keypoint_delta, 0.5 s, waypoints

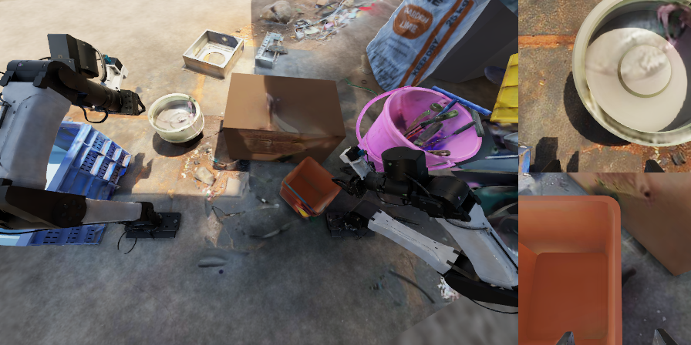R 297 508 214, -47 75 47, 70 -1 71, 50. L -396 445 417, -2 85 53, 100 4 -2, 50. Camera 710, 4 92 39, 100 -5 0

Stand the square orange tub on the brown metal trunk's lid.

R487530515502495507492497496 L500500500505500500496500500
